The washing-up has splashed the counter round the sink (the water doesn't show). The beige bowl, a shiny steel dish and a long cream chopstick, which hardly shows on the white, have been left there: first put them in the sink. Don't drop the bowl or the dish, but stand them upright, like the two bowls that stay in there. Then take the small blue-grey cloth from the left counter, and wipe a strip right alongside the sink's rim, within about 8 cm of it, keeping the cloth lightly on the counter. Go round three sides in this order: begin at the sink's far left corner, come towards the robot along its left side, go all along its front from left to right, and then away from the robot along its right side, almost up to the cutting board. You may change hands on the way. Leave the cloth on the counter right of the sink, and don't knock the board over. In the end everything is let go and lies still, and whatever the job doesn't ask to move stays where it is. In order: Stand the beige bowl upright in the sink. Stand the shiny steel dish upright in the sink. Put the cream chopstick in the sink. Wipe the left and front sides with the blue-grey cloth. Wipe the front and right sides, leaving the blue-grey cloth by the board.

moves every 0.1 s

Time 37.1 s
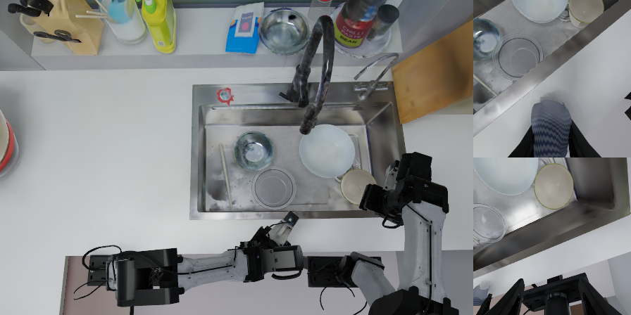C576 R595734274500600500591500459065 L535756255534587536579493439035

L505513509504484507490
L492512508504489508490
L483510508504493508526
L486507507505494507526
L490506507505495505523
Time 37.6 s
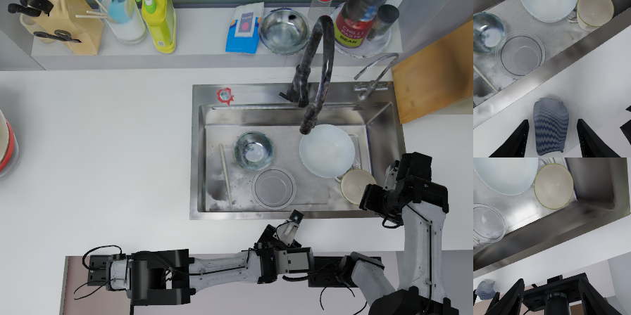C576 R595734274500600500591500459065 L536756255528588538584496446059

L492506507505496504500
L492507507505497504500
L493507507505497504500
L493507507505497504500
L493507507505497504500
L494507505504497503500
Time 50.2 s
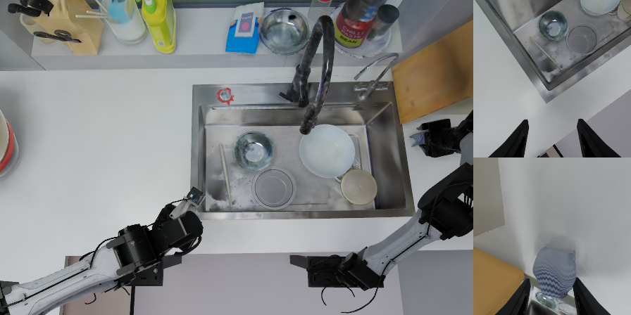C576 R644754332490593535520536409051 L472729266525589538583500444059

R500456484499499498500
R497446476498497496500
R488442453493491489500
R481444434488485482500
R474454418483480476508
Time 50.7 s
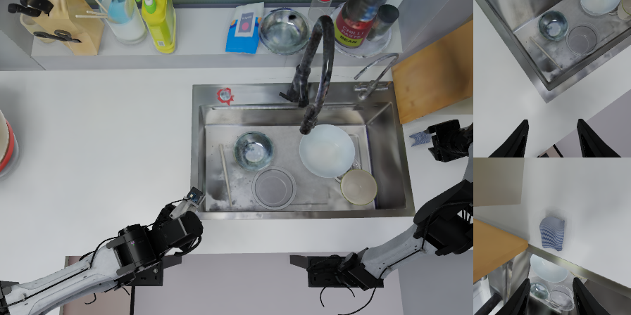C576 R640737321497595531531530410053 L472729266525589538583500444059

R472463412480477473508
R477473423482477474505
R482478435484479476500
R493487457489486483500
R499494474491492489500
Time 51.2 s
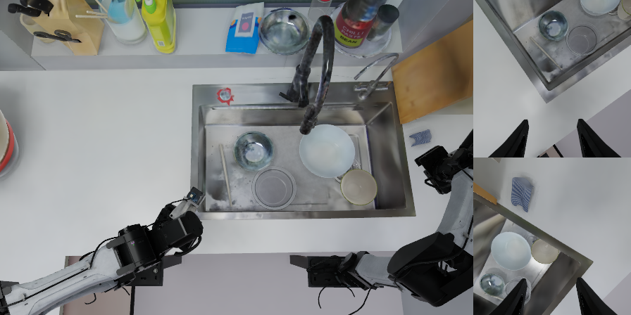C576 R631727298516597519556506417059 L472729266525589538583500444059

R503498485494496494500
R501501488495497496500
R500501489496498498500
R500501490496499498500
R500499492497500498500
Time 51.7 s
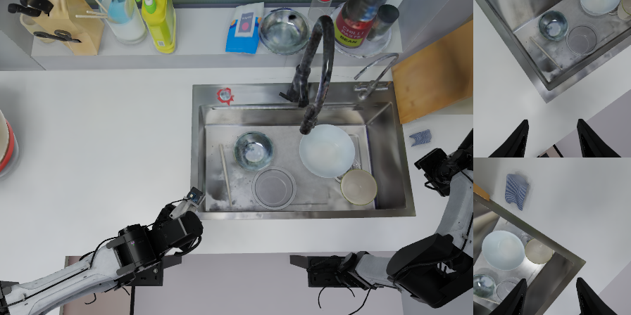C576 R632728296519597515559501419059 L472729266525589538583500444059

R500498494
R499497496
R499497498
hold
hold
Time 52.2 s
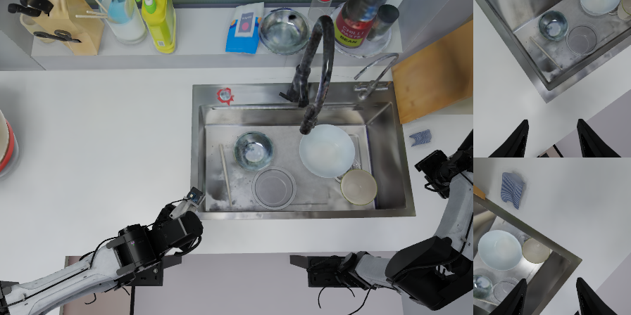C576 R632727295520597514558499419059 L472729266525589538583500444059

hold
hold
hold
hold
hold
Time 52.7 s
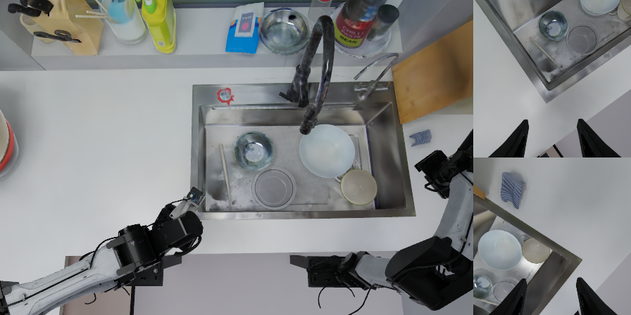C576 R632727295520597514558499419059 L472729266525589538583500444059

hold
hold
hold
hold
hold
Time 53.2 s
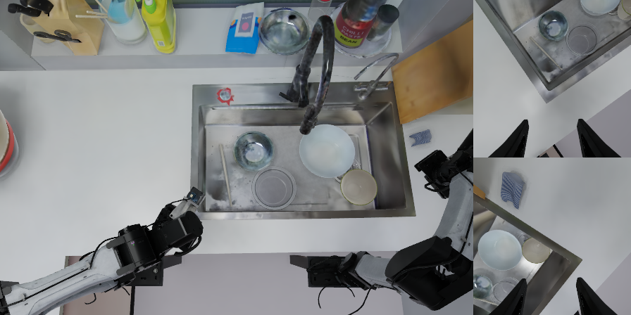C576 R632727295520597514558499419059 L472729266525589538583500444059

done
